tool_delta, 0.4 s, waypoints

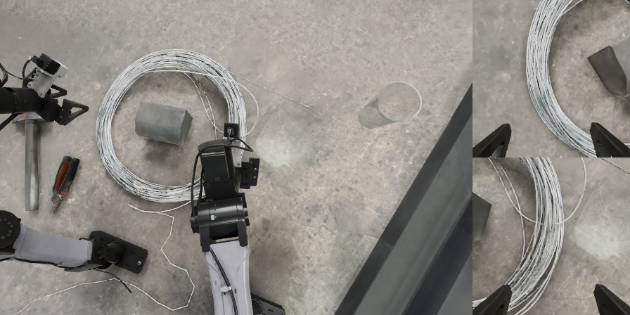R -33 554 68, 5 87 49, 100 -1 -9, 84. L -487 559 241, 29 88 37, 80 -1 -60, 84. Camera 727, -4 99 13, 100 4 0

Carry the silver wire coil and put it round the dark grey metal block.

R500500500500500500501 L502499500500501500501
